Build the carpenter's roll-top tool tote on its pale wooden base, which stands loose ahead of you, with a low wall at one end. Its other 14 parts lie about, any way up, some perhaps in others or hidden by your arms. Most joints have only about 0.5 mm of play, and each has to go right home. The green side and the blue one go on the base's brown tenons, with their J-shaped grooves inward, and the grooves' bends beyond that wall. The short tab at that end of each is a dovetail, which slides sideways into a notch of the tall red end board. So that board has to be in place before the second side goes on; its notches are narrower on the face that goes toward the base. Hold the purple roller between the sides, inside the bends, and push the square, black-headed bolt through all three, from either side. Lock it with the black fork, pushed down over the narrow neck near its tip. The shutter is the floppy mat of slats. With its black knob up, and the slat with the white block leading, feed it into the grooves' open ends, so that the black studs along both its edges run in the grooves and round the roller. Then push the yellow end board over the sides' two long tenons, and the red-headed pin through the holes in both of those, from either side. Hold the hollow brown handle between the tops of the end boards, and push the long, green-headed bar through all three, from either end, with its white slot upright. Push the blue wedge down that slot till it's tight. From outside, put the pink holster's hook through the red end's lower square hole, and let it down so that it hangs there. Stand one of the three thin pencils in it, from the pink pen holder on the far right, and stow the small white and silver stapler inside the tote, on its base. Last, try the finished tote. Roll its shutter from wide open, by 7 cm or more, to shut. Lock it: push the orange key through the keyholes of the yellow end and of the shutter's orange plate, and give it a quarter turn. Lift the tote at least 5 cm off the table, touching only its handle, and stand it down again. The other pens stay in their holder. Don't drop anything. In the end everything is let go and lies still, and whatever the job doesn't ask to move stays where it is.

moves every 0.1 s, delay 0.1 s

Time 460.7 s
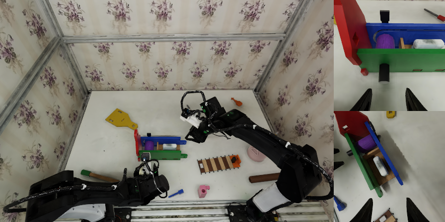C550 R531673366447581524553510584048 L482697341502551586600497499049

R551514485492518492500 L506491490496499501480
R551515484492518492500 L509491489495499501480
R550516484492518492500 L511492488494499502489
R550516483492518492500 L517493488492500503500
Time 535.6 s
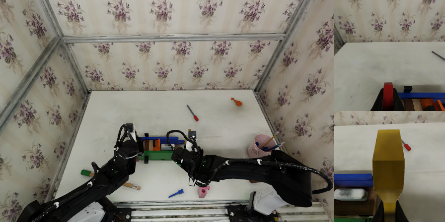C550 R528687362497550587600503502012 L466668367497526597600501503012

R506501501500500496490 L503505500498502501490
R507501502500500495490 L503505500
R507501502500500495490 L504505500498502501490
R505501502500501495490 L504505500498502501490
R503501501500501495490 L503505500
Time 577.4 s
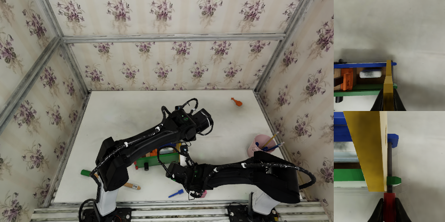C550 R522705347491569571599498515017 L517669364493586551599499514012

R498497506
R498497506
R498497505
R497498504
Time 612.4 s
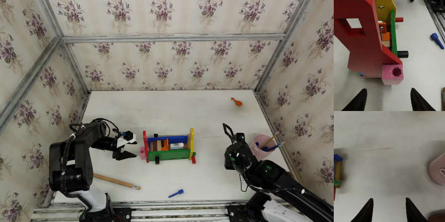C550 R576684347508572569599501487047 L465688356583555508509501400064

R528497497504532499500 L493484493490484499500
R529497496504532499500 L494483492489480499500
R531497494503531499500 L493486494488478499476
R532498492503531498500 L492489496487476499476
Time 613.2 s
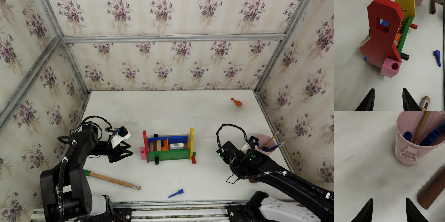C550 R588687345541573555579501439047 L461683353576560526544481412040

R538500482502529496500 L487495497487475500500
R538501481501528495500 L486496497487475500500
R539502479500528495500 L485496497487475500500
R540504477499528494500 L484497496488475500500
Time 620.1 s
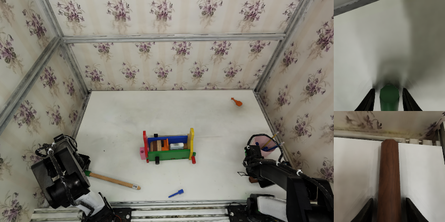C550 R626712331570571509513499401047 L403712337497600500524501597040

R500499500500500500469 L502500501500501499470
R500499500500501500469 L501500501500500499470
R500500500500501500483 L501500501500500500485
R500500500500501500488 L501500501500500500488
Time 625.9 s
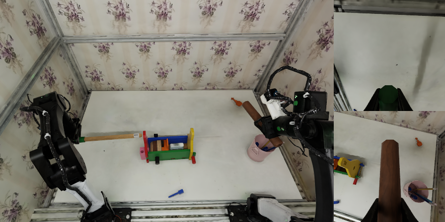C550 R583629354477574564593499536029 L404672358502600500493500600024

R460493512503479504490
R456492511504478504490
R459492510504480504490
R456494513504479505490
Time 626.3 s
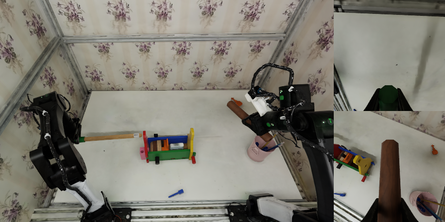C550 R573629356466575557585499552029 L404672358502600500493500600024

R454495514505478505490
R456493514506479505490
R453494514506478506490
R451494515506478506490
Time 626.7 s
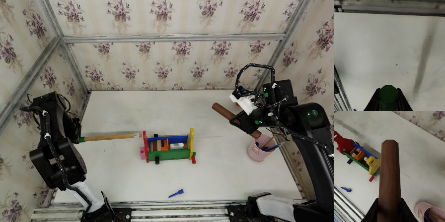C550 R564631357458576550577500564029 L404672358502600500493500600024

R454493513506479506490
R451496513505479506490
R450498513505478506490
R451498511505479507490
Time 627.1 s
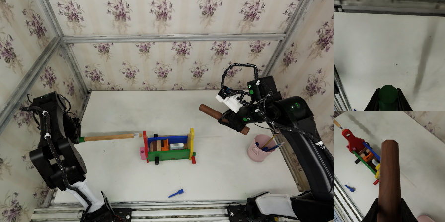C550 R551633360449576540563501578029 L404672358502600500493500600024

R450500511505478507490
R448502510505478507490
R449501509505478507490
R448504509505478508490
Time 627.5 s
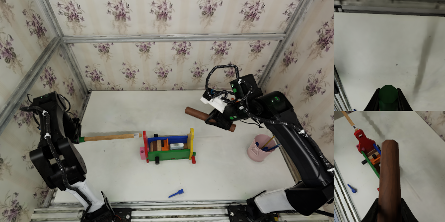C550 R541637362444576532550501587029 L404672358502600500493500600024

R448505509504477508490
R448505508504478508490
R447508507504477508490
R448511505504477508490
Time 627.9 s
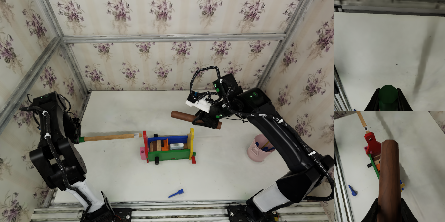C550 R529642364439576521534501594029 L404672358502600500493500600024

R449512505503477508490
R449515504503477509490
R452516503503478509490
R456515501502479509490
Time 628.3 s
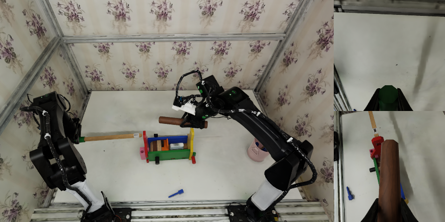C550 R517649366436576510517501599029 L404672358502600500493500600024

R465507500502483509490
R470505500502485509490
R474504498502486509490
R475506497501486508490
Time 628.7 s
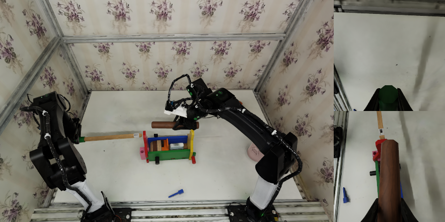C550 R509655367434576502504501600029 L404672358502600500493500600024

R476507497500487508490
R480504497500489508490
R483502497500492508490
R485502496500493508490
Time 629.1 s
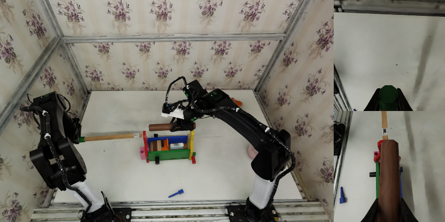C550 R507658367434575499498500600029 L404672358502600500493500600024

R486505496499494507490
R487509494498494506490
R488512494498494506490
R488509493498494506490
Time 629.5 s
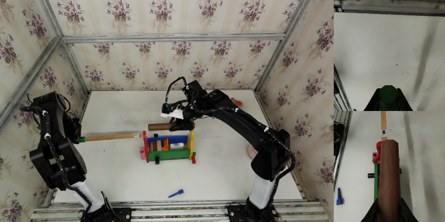C550 R506660368434575499497499600029 L404672358502600500493500600024

R488506494498494506490
R488501494498494507490
R488501494498494507490
R489501493498494506490
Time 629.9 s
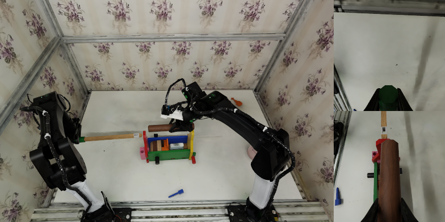C550 R506661368433575499497499600029 L404672358502600500493500600024

R489501493498495506490
R490502494497495505490
R493502495497497504490
R496501497498498503490
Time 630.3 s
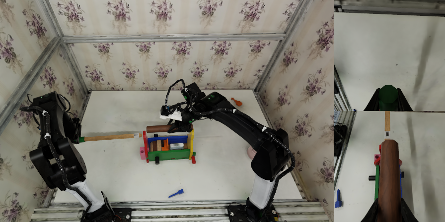C550 R504661366430572495493500600029 L404672358502600500493500600024

R498501499
hold
hold
hold
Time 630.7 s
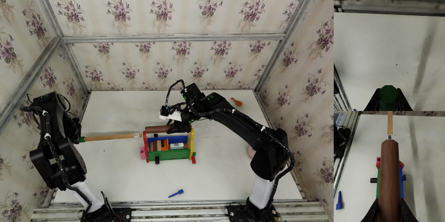C550 R503661366429570494492501600029 L404672358502600500493500600024

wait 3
L500500499500500501490
hold
R502503501 L500500499500500502490
R503505502 L501500500500500503490
R503507502
R502507501
R501507500 L498499498
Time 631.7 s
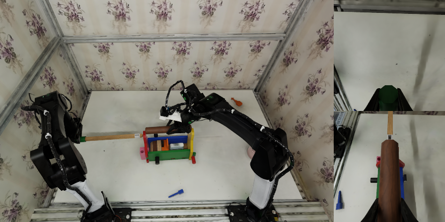C550 R503662366429571493492501600029 L404672359501600500494500600024

R500505501501501501490 L498499498
R501506501 L498498499
R501505501
R501505501
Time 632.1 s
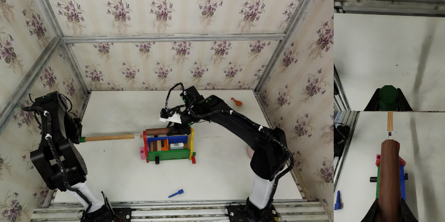C550 R503665366430571493492502600029 L404672358499600500493500600024

R500505501
R501507501
R501506501
R501502501
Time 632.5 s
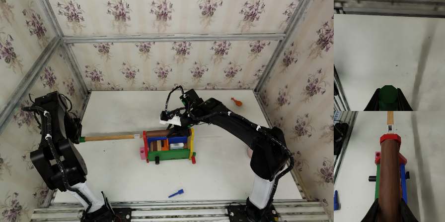C550 R503670366430571493492502600029 L404672358499600500493500600024

R500500501
R500500501
R501502501
R501503501
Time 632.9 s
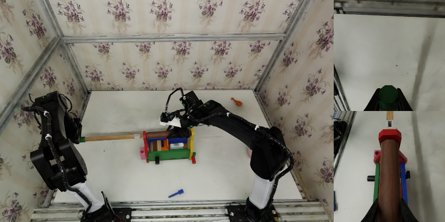C550 R503672366430571493492502600029 L404672358499600500493500600024

R501502501
hold
R501498500
R501496500
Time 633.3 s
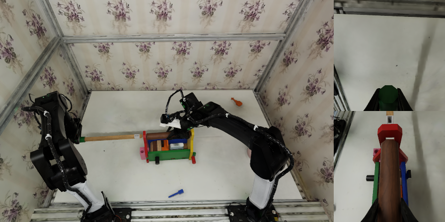C550 R503674366429570493492501600029 L404672358499600500493500600024

R501496500
R502495500
R501495500
R501496499
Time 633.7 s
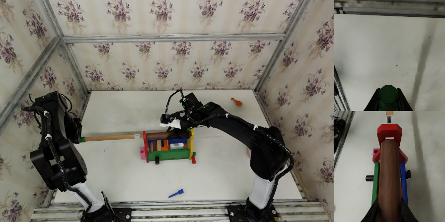C550 R503674366429570493492501600029 L404672358499600500493500600024

R501495499
R501495500
R501494500
R501494500
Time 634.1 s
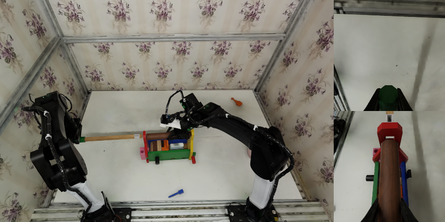C550 R503674366429570494492501600029 L404672358499600500493500600024

R500497500
hold
hold
hold
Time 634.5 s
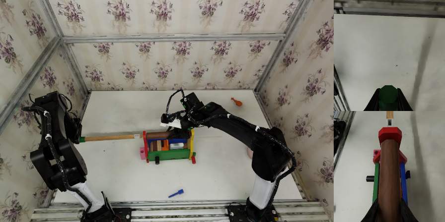C550 R503673366429570494492500600029 L404672358499600500493500600024

L502500500
L503500500
L505500500
L506500500
L508501499
L509501498
L509499498
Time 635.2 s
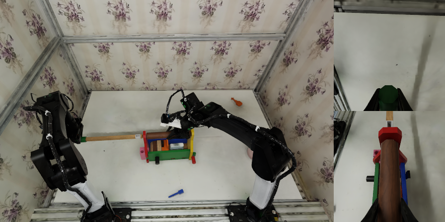C550 R503673366429570494492500600029 L406673358500600499494501600024

L508497500
L507496500
L507497500
L507498500
